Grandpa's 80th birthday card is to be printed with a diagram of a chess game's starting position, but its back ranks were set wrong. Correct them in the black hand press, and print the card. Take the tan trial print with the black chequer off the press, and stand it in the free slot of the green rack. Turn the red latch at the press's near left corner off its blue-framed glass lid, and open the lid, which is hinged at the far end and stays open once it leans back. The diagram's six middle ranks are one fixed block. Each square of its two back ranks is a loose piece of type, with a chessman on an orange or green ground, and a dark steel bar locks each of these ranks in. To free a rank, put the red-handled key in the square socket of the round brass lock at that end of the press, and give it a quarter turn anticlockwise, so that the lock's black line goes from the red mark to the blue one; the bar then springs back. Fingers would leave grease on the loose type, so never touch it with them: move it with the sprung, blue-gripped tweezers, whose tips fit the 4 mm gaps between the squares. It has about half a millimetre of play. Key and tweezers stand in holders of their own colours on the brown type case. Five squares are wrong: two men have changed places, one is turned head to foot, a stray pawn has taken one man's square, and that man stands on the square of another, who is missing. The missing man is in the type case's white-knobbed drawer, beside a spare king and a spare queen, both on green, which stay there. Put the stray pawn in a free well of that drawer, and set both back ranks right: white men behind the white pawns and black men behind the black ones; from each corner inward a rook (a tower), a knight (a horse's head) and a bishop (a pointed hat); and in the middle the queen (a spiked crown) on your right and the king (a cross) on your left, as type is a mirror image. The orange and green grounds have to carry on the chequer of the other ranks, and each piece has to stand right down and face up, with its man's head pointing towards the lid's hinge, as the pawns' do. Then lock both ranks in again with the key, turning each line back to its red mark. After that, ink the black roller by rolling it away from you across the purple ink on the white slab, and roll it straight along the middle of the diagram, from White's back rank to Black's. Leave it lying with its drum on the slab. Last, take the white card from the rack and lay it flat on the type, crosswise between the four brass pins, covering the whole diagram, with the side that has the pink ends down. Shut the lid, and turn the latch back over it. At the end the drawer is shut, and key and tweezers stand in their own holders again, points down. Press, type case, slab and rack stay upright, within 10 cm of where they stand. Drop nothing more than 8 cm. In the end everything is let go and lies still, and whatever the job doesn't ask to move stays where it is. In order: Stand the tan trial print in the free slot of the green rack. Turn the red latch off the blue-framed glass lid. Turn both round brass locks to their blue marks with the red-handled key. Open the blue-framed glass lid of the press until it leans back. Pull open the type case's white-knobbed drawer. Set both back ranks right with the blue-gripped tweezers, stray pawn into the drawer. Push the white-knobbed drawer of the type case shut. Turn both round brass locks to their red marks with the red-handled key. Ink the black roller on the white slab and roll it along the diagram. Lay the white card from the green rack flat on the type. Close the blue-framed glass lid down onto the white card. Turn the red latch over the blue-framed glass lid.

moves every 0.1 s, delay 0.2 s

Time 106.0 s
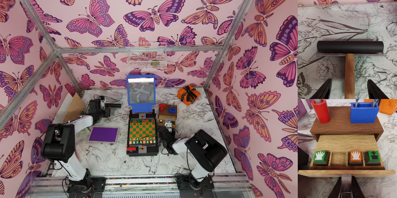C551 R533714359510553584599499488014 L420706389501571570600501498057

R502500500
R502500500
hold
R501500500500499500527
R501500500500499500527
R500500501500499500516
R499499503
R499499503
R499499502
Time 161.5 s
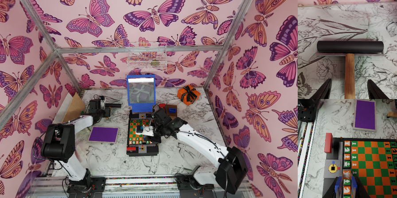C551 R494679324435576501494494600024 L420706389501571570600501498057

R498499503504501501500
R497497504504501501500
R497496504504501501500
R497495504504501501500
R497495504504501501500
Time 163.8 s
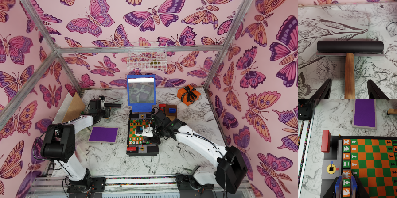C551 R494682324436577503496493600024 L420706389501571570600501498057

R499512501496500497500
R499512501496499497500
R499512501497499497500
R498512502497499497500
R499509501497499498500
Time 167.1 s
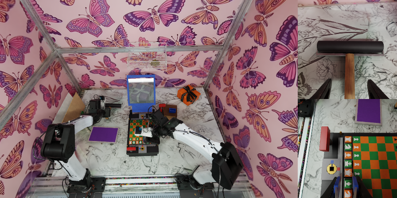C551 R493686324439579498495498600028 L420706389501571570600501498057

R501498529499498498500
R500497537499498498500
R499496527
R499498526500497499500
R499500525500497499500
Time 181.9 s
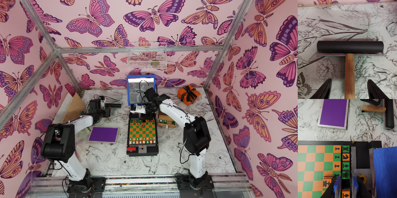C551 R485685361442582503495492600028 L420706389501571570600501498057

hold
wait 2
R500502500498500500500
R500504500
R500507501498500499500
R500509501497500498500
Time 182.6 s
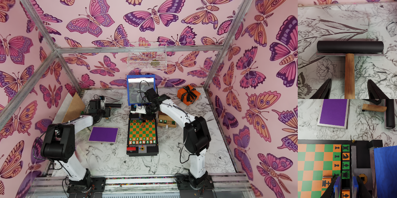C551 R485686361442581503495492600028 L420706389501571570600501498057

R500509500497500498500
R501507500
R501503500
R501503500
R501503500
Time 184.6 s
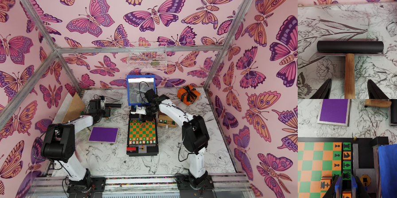C551 R486689361443582501495495600024 L420706389501571570600501498057

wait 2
R499497501
R500495500
R500492500502500501500
R500490500
R501487499503500502500
R501483498504500502500
R502478497503500502500
R503473496503500502500
R502466497503500502500
R501463497504500503500
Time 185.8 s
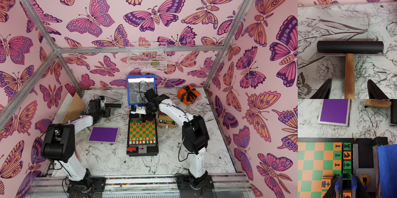C551 R486688361444583500495496600024 L420706389501571570600501498057

R507467499505500504500
R513474499506500505500
R513479498505500504500
R512486497505500504500
R509491496504499503500
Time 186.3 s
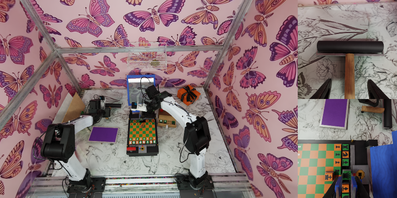C551 R487681361442582502495494600024 L420706389501571570600501498057

R508494496504499503500
R506494499504499503500
R504495498505499503500
R501495498504499503500
R501496497504499503500
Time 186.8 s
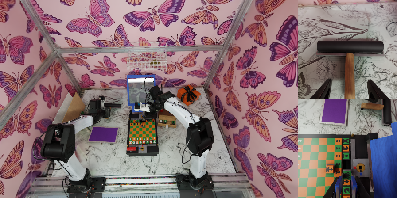C551 R491681361442581503496494600024 L420706389501571570600501498057

R500492499504500503500
R500491499504500503500
R500489499505500503500
R500489499504500503500
R500489498504500503500
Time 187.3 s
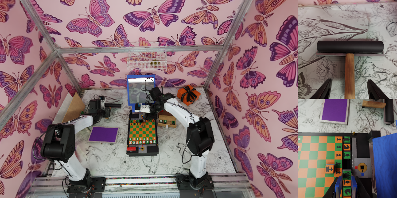C551 R492683361442582502495494600024 L420706389501571570600501498057

R500488499504500503500
R500489499504500503500
R499493500502500502500
hold
R500502500
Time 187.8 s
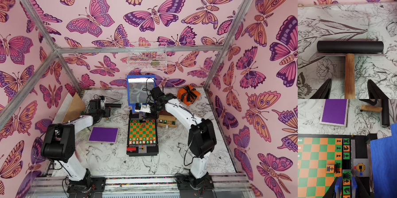C551 R492681360440580505496490599024 L420706389501571570600501498057

R500503500
R501503500
R501503500
R500503500
R500502500
R500502500
R500503500
R500502500
R500502500
R500502500
R500502500
R500502500
R500502500
R500502500
hold
R500505500
R499507500499500499500
R499507500
R499509500498499499500
R499510500498499498500
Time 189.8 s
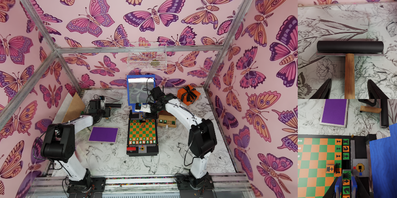C551 R492681361440580505496490599024 L420706389501571570600501498057

R499509500
R499507499498500499500
R500505499
R500506499499500499500
R500508499
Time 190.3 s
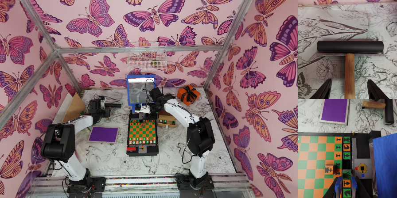C551 R491684361441581503495493600024 L420706389501571570600501498057

R499510500498499498500
R499511500
R498510501498500499500
R498508501498500499500
R498505501
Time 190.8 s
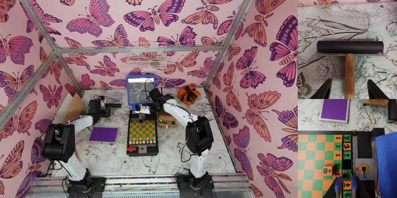C551 R491687361442581501495495600024 L420706389501571570600501498057

R498503501
hold
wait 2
R499500501500499499504
hold
hold
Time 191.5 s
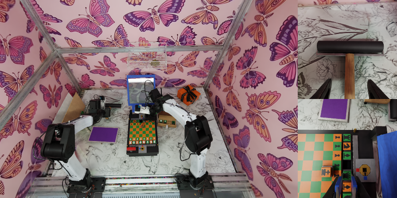C551 R491689361442582500495497600024 L420706389501571570600501498057

R501498500
R501498501
R501498501
R500498501
hold
hold
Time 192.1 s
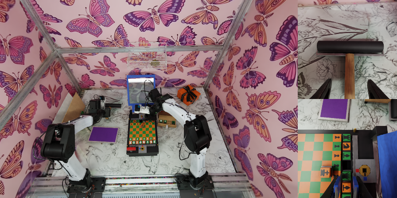C551 R491689361443582499495498600028 L420706389501571570600501498057

hold
R501497501501501500500
R501494500502501501500
R501491499
R501487497503500502500
R502481496502500501500
R503475495
R499462489503501502500
R495453483504501503500
R494462479504501503500
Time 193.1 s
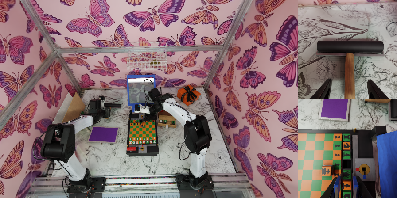C551 R491687361443582499495498600028 L420706389501571570600501498057

R492474479503501503500
R495489482
R497500485
R497502489
R496498491
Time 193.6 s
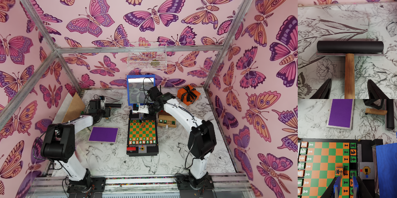C551 R489677356441581501494494600028 L420706389501571570600501498057

R497495493502501502500
R499496493501501502500
R500496495
R500496495
R499494496502501502500
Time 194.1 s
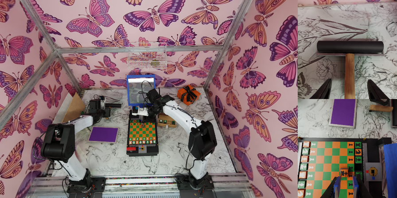C551 R489681353443582500494496600028 L420706389501571570600501498057

R499493496502501502500
R499493497502501502500
R499492497502501502500
R499493497
R499496498
hold
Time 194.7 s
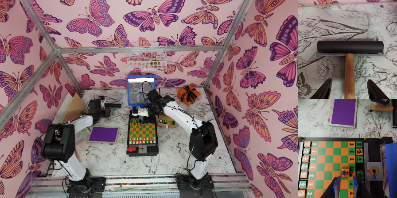C551 R489680352442582500495496600028 L420706389501571570600501498057

hold
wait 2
R500504500499500500500
R500507500498500499500
R500510500497500499500
R500511500497500498500
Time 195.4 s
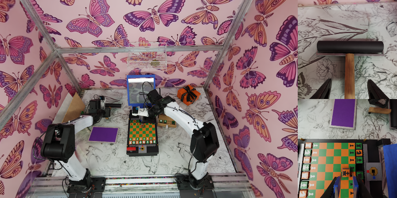C551 R489679352442581501495495600028 L420706389501571570600501498057

R500513500496500498500
R500514501496500498500
R499516501496500498500
R499517501495500497500
R499516501496500498500
R499514501496500498500
R500512500497500498500
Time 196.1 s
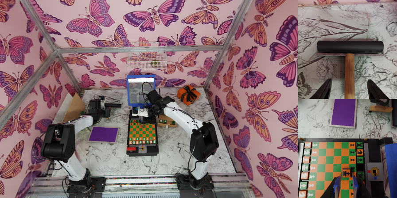C551 R489680352442581501495496600028 L420706389501571570600501498057

R500511500497500498500
R500511500497500498500
R500510500497500498500
R500507500
R500502500
hold
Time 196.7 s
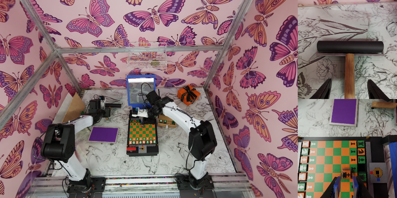C551 R489684352443582498495499600028 L420706389501571570600501498057

hold
hold
hold
R500498500
R499498501
R499498501
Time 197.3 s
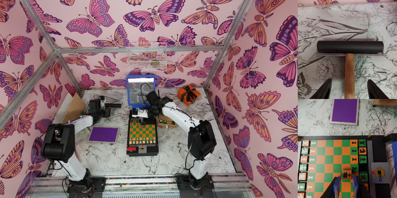C551 R489684351444583497495500600028 L420706389501571570600501498057

R499498501
R499498501
hold
hold
hold
R500501500500500500493
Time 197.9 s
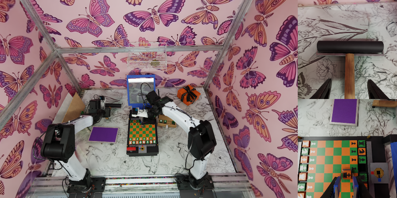C551 R489684352444583498495499600028 L420706389501571570600501498057

R501501500500500500493
hold
hold
hold
hold
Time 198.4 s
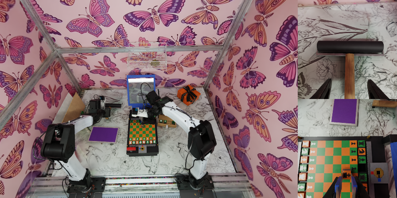C551 R489684352444583498495499600024 L420706389501571570600501498057

R500501500
R500502500
R500499500
R500497500501500501500
R501493499
R501489498503500502500
R502485497
R502481496502500502500
R499479507
R496479517502500503500
R494481521503499503500
R495495519
R498504515499499501500
R498504513
R498500512
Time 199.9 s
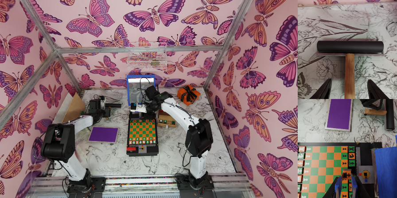C551 R486678358442582501496496600024 L420706389501571570600501498057

R498499510501499503500
R498501506502499503500
R499501504501499502500
R499504502
R500507500
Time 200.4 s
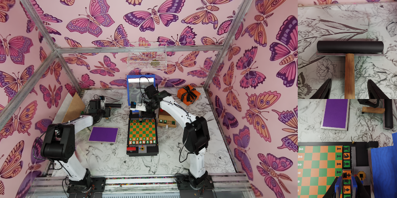C551 R486680361442582501496496600024 L420706389501571570600501498057

R500508500
R501506500
hold
hold
hold
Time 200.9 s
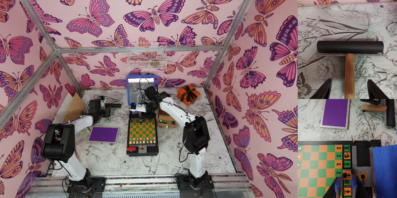C551 R486683361443582501496496600024 L420706389501571570600501498057

hold
hold
hold
R500500499499499501500
R500502499
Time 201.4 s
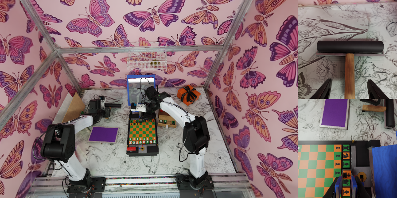C551 R486683361442582501496496600024 L420706389501571570600501498057

R501505499498500500500
R502507499497500499500
R501509499497500498500
R501510499497500498500
R500512499496500498500
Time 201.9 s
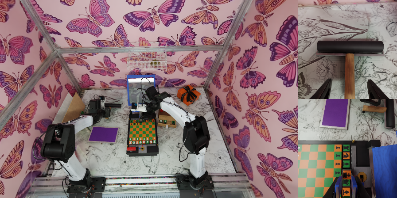C551 R486683361441581500495496600024 L420706389501571570600501498057

R500513499496500498500
R500513499496500498500
R499512500496500498500
R499512500497500498500
R499512501497500498500
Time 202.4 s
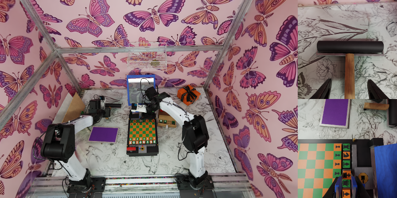C551 R486686361442582499495498600024 L420706389501571570600501498057

R499509501498500498500
R499507501
R499504501
R499503501
R499503501
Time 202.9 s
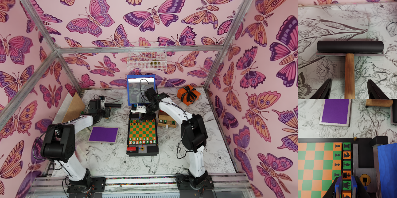C551 R486688361443582497495500600024 L420706389501571570600501498057

R499503501
R499502501
R500502501
hold
hold
hold
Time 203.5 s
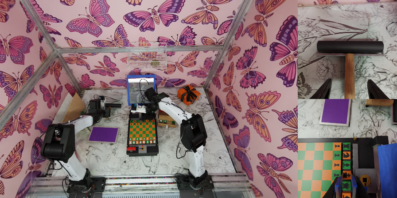C551 R486688362443582496495501600024 L420706389501571570600501498057

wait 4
R501501501500501500504
R501501502
hold
R500498500
R500498500
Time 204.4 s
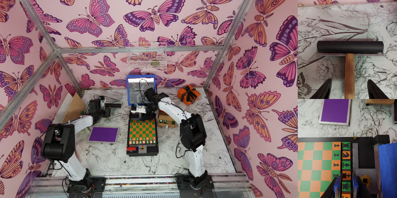C551 R486689362444583496495502600028 L420706389501571570600501498057

R500498500
R500498500
R500498500
R500498501
hold
R500498500
R500498500
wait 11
R500496500
R500494500501500500500
R501490499
R502486497502500501500
R502479497
R501474497
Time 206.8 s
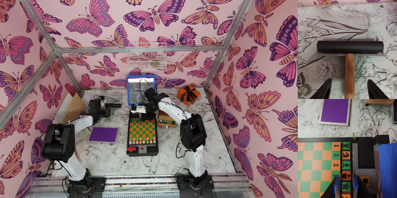C551 R486689362444582496495501600028 L420706389501571570600501498057

R510477499502500501500
R519481500504500502500
R529488498504500501500
R530493496504499501500
R524497497504497501500
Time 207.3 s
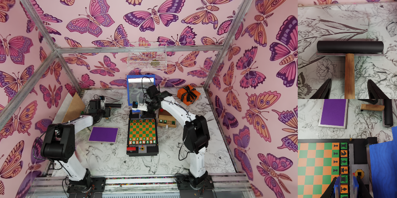C551 R489682363442581501497496600028 L420706389501571570600501498057

R517500497503496501500
R512502496502496502500
R509502495502497502500
R507500495501497502500
R506498495501497502500
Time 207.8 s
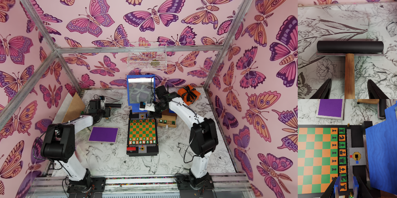C551 R499682363442581506498491600028 L420706389501571570600501498057

R504498497501497502500
R503502494499497502500
R500504493498497502500
R499502493498497502500
R498499494499497502500
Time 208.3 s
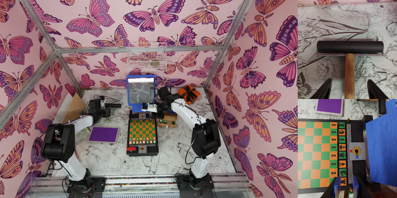C551 R502684363442581507498489599028 L420706389501571570600501498057

R498497495499497502500
R498497495499497502500
R498497494498498502500
R498497494498498502500
R498497495498498502500
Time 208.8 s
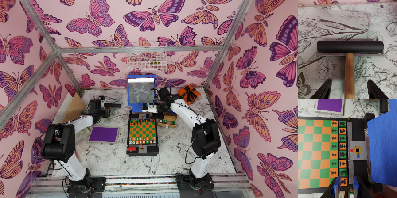C551 R502685363442581507497489599028 L420706389501571570600501498057

R499498495
R500499496
R500499498
hold
hold
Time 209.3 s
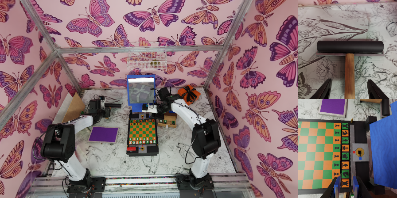C551 R502684362441580505496491599028 L420706389501571570600501498057

hold
hold
hold
hold
hold
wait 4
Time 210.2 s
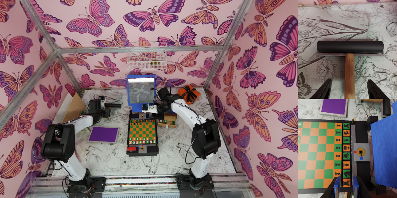C551 R502684361441580504495491600028 L420706389501571570600501498057

R500504501
R499507501499500499500
R499509502
R498512502498500499500
R498514502497500498500
R498516502496500498500
R499517502496500498500
R500517500496500498500
R500516500496500498500
R500516500496500498500
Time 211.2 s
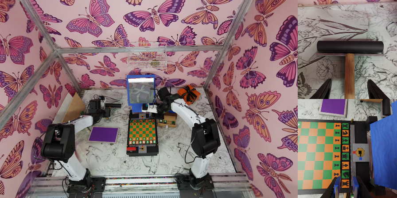C551 R501684362441580504495492600028 L420706389501571570600501498057

R500516500496500498500
R500516500496500498500
R500515500497500498500
R500515500497500498500
R500513500497500498500
R500509499
R500505499
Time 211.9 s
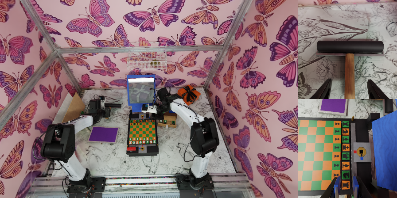C551 R501687362442581502495494600028 L420706389501571570600501498057

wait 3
R502501499
R502502499
R501503499
hold
hold
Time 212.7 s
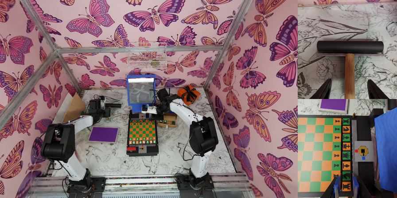C551 R502689362442582501495495600028 L420706389501571570600501498057

hold
hold
R501499500500500500493
R501499500500500500493
hold
hold
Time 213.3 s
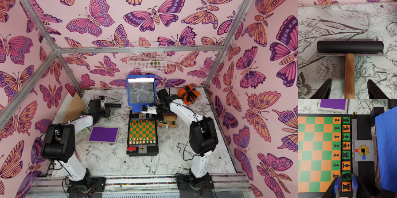C551 R502689362443582501495495600025 L420706389501571570600501498057

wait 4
R500497499
R500495499
R500492499502500501500
R500488499503500502500
R501484498504500502500
R501480496504500502500
R501477495503500502500
R502477494501500501500
R501472498501500501500
